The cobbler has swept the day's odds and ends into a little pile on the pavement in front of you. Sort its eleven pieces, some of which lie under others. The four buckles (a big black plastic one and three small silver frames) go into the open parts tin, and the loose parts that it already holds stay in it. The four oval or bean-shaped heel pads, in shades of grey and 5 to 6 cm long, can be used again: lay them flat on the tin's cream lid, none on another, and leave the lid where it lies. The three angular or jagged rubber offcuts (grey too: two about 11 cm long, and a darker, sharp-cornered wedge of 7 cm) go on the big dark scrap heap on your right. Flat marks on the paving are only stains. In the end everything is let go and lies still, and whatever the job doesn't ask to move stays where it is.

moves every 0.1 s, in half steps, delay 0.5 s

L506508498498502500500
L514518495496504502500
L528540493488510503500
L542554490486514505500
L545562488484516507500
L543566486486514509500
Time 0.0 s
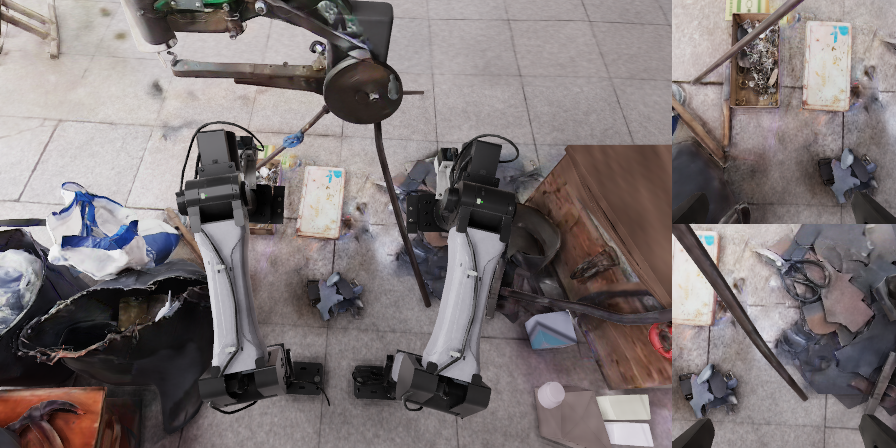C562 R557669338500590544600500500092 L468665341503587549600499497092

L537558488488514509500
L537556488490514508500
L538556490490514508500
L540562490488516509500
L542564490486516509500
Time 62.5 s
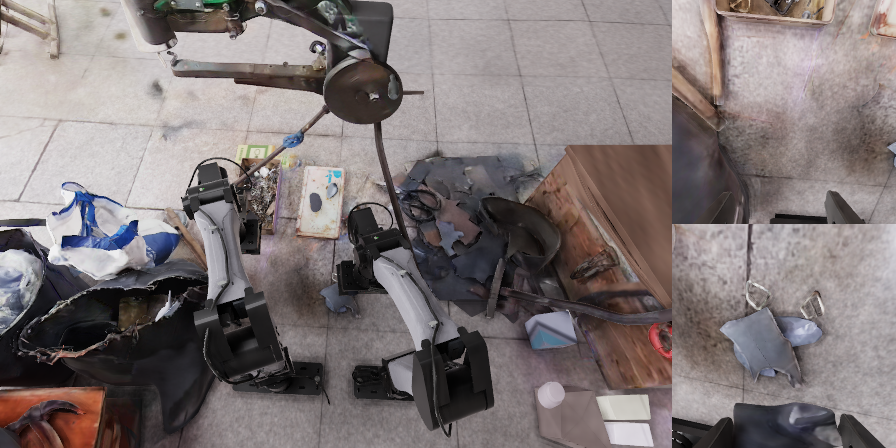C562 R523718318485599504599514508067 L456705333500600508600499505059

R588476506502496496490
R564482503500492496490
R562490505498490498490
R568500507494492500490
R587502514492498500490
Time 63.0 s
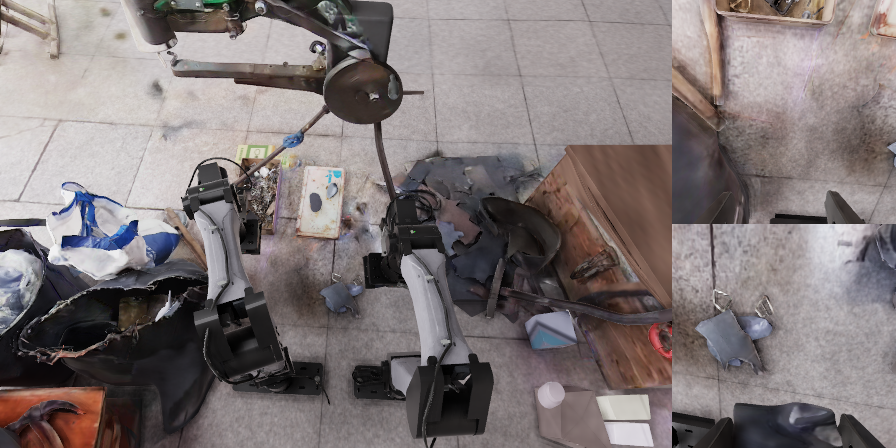C562 R537710319487599508599513505067 L456705333500600508600499505059

R565502511494494500490
R561510515494494500490
R565518519492496500490
R581522526490502500490
R563520521492500500490
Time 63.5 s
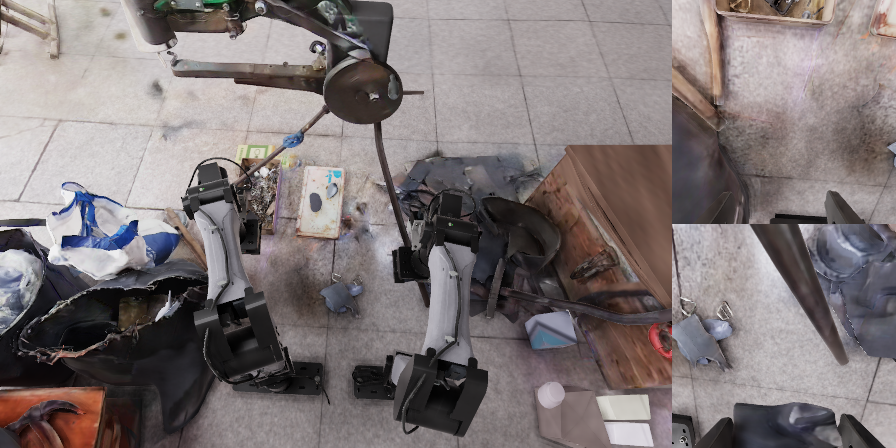C562 R552706321489599510599511502067 L456705333500600508600499505059

R557532527492502498490
R558544533492504494490
R570558545490508492490
R564550537494506492490
R556558537495508488490
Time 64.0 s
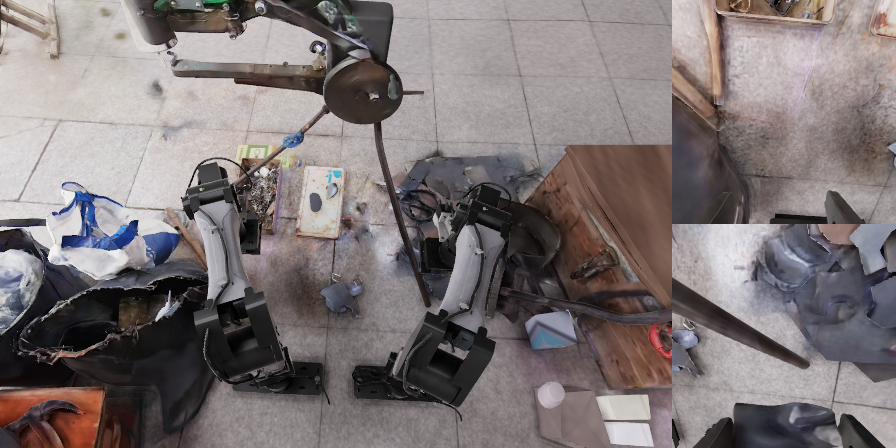C562 R566706326489599507599511499067 L456705333500600508600499505059

R550566540495508486490
R548578544493510486490
R542572536493510488490
R535566528495510488490
R527558523497508488490
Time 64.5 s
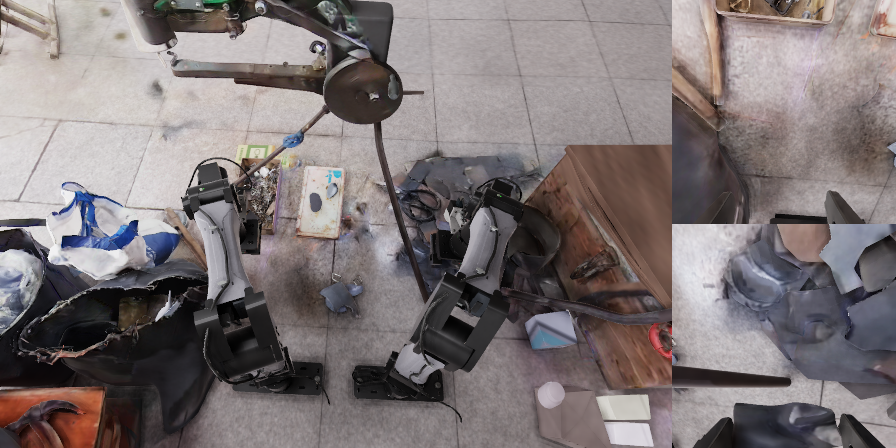C562 R573713331487599502599513495067 L456705333500600508600499505059

R521560517497508488490
R517564511494506490490
R514562503492506492490
R514552499492504494490
R512548495494504494490
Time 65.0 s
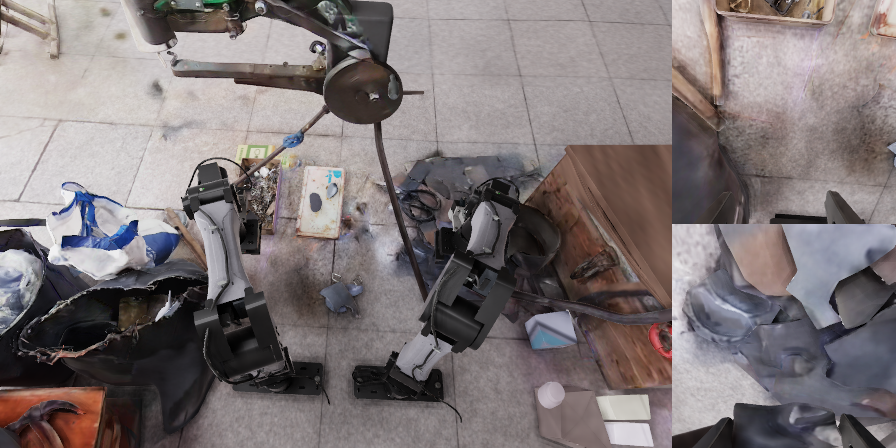C562 R578722337490600501599510491067 L456705333500600508600499505059

R510548494494504494490
R510550492492504494490
R510552492492504494490
R510548492492502496490
R508542490492502496490
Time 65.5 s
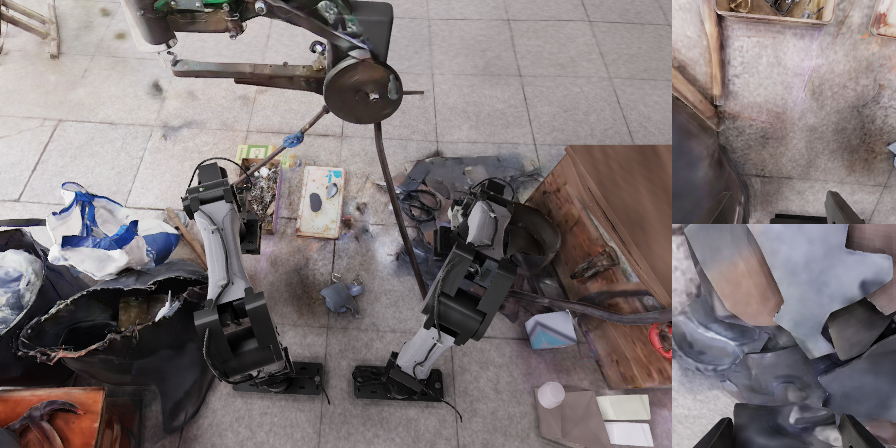C562 R579728341493600502599508489067 L456705333500600508600499505059

R508536490492502496490
R507532488492502496520
R507530488492502496520
R507530488492502496518
R505526488492502496500
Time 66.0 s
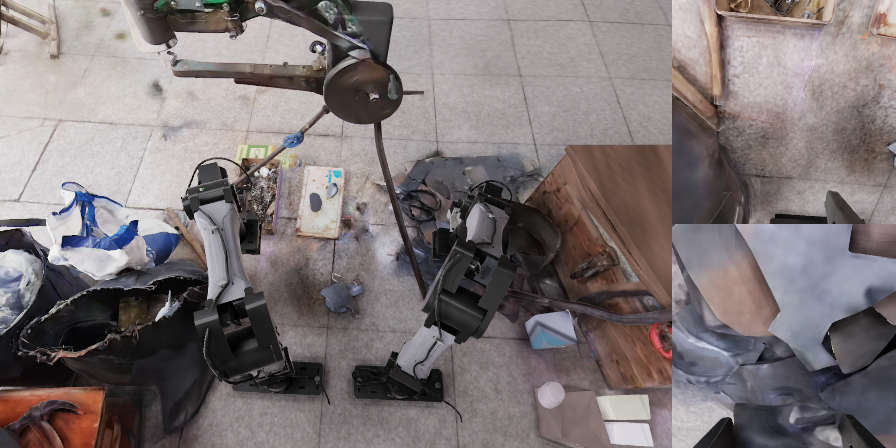C562 R579731341493600502599507489067 L456705333500600508600499505059

R506522490494502496500
R506522490494502496500
R504518492494502498500
R504510496
R502504500
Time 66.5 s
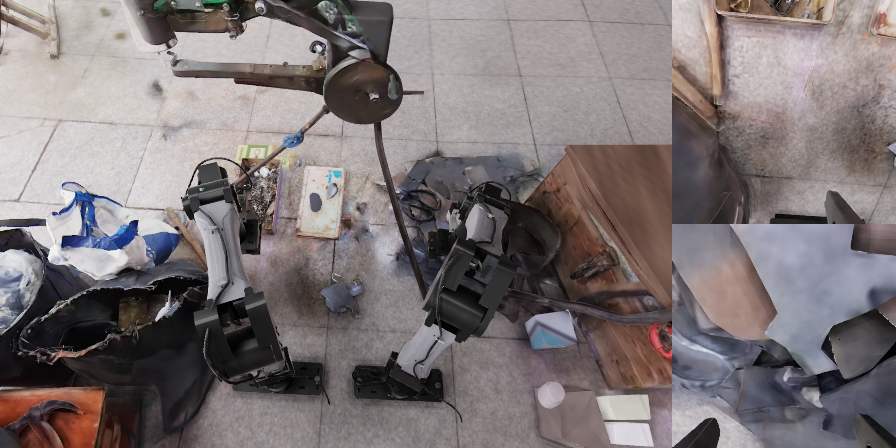C562 R579732341494600502599507488085 L456705333500600508600499505059

hold
R500488498
R500476496
R501452484502496502500
R503428472504492502500
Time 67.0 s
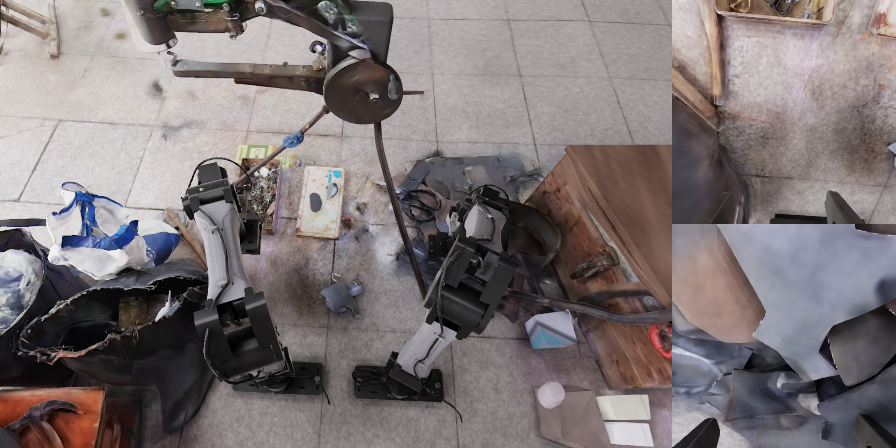C562 R580735340495600499599505487085 L456705333500600508600499505059

R498396448510482504486
R493372428518474505486
R470384423520470505466
R442412423516466509473
R421442428511464516486
R407462444509468516493
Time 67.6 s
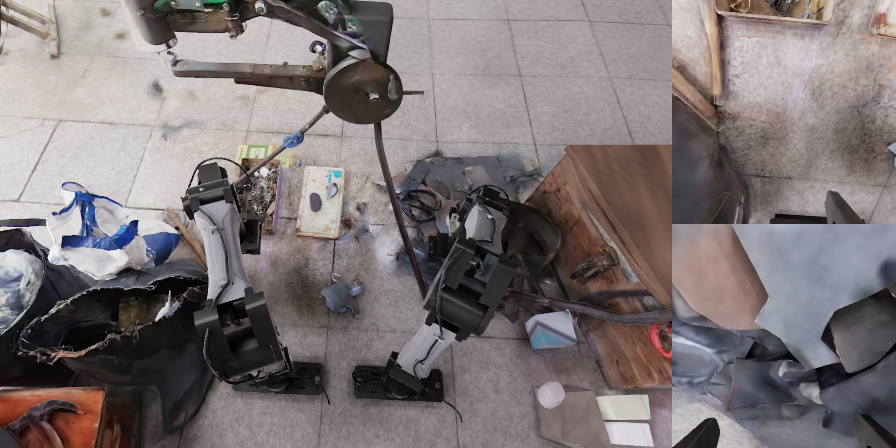C562 R580732338495600498599505488082 L456705333500600508600499505059

R398468459511470516493
R392472465513472513500
R389480475513476511500
R391488481511482512500
R393494485507488512500
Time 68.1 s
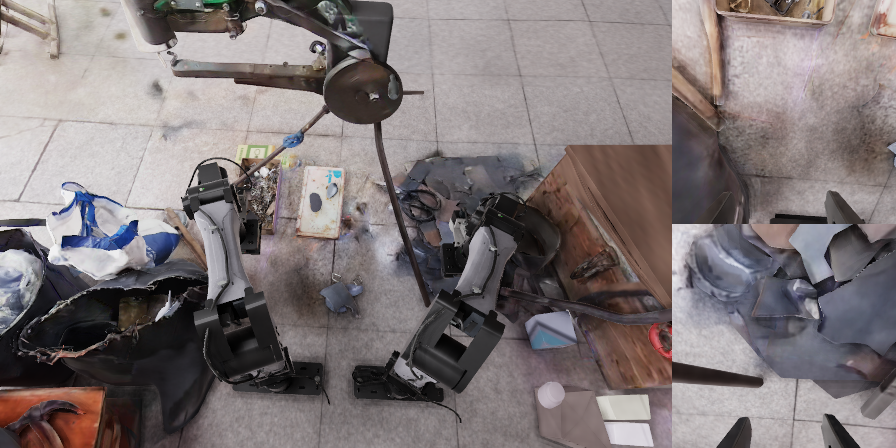C562 R576715325497600508600503502044 L456705333500600508600499505059

R397498491504494510500
R400502495504498508500
R404504497506500506500
R412510500506504504500
R418514504506506500500
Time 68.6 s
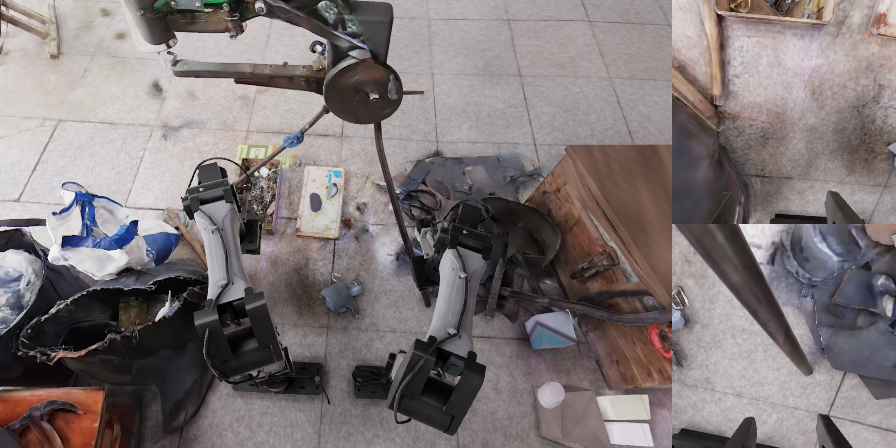C562 R558713320494599512598504520039 L456705333500600508600499505059

R422518506506506498500
R428528499502506496500
R434540495498506492500
R442542491496506492500
R462526498500506494500
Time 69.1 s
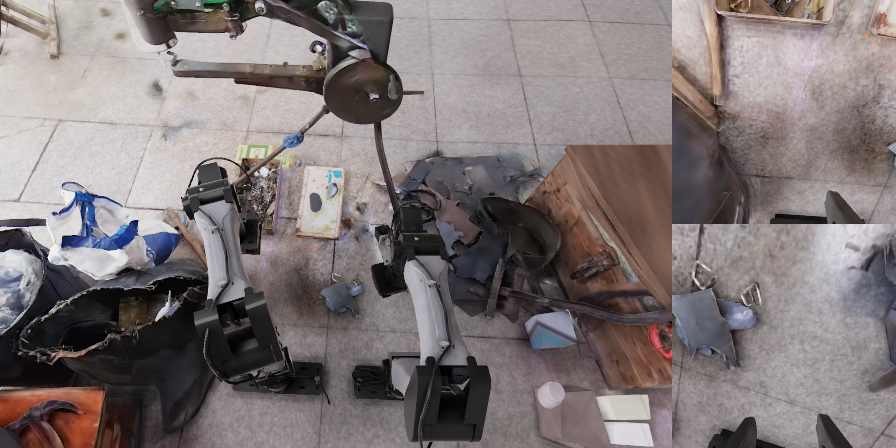C562 R537716318490599508595507529039 L456705333500600508600499505059

R482524495500506496500
R496524490500504494500
R499528482498500494500
R497524482498498494500
R497518486500498496500
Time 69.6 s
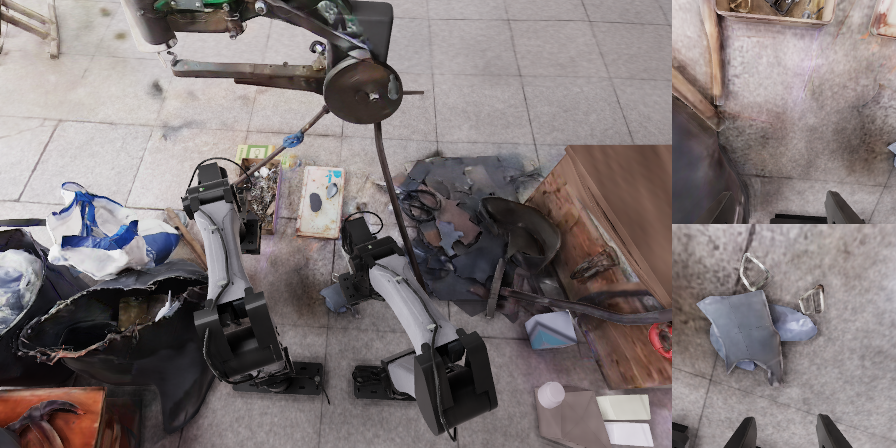C562 R522724314495600503594504533039 L456705333500600508600499505059

R498512492
R500512494500500498500
R502512496
R502512496
R504512496500498500500
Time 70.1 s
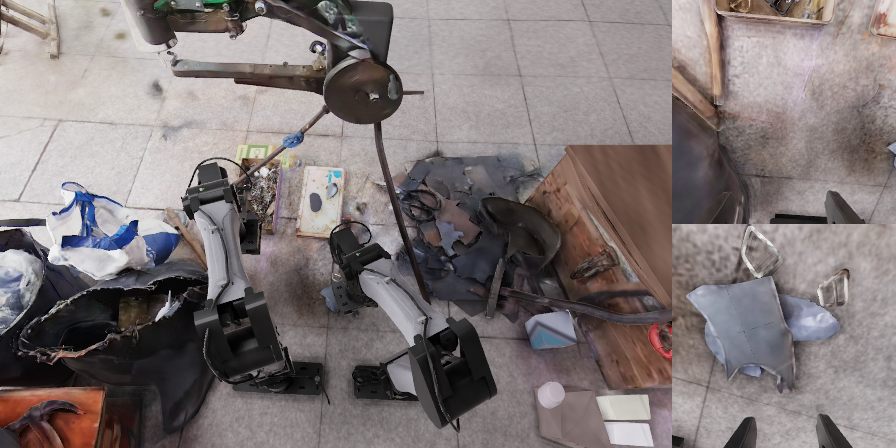C562 R521729311499600500594501533039 L456705333500600508600499505059

R502508498
R500504500
hold
hold
hold
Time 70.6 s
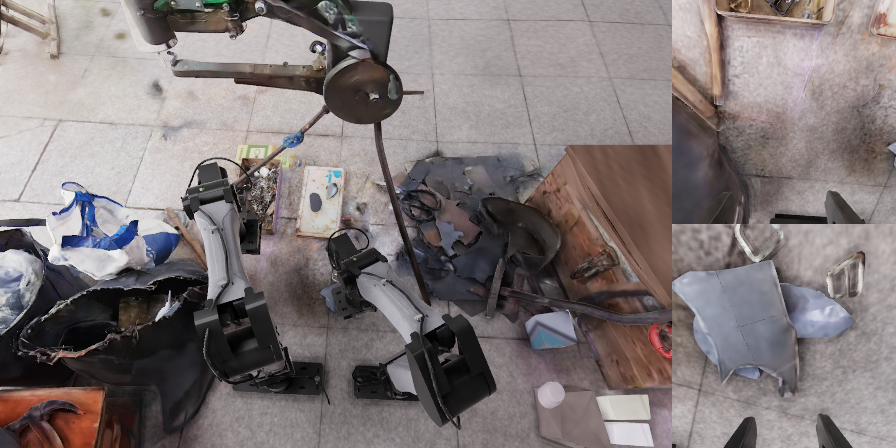C562 R521733309501600499594500533039 L456705333500600508600499505059

hold
hold
R502512504502506500495
R502524506502514500495
R502536506502514500500
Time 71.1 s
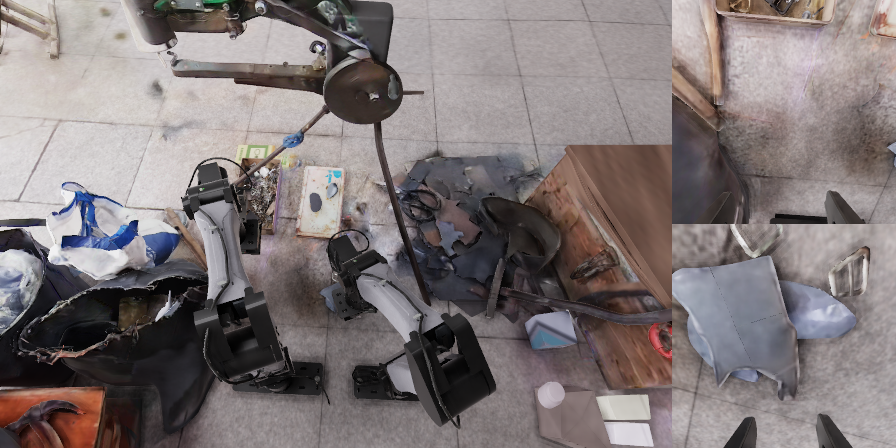C562 R521734309501600499594500533039 L456705333500600508600499505059

R500540506502512500500
R498532508502508500500
R497524512504506502500
R497514512504504502500
R498510508
R500506506
R500504504
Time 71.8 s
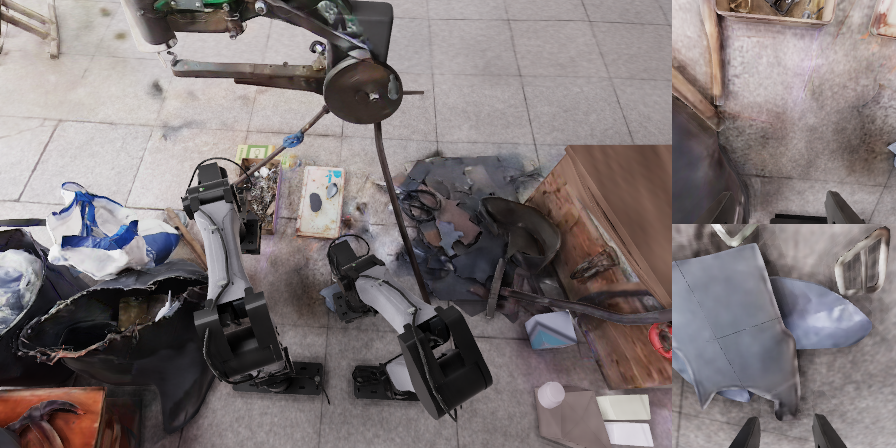C562 R522739308501600497595500530034 L456705333500600508600499505059

R500502504
R500502504
R502502504
hold
hold
